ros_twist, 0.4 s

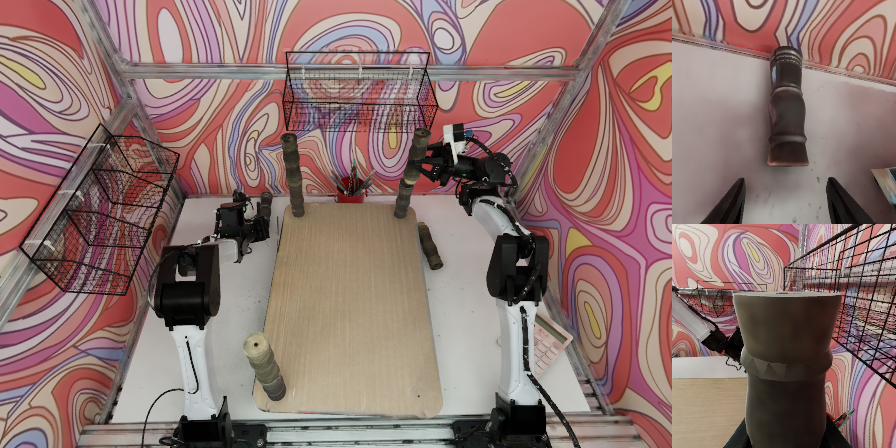R 565 -151 321, 16 98 11, 99 -16 4, 35. L 572 286 52, 79 -15 -60, 2 -96 26, 55. Camera -112 61 894, 63 -2 -78, -2 -100 1

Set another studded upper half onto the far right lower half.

right_twist: {linear: {x: 0.000, y: 0.000, z: -0.022}, angular: {x: -0.02, y: 0.05, z: 0.03}}
right_gripper: {position: 0.029}
left_twist: {linear: {x: 0.000, y: 0.000, z: 0.000}, angular: {x: 0.00, y: 0.00, z: 0.00}}
left_gripper: {position: 0.055}
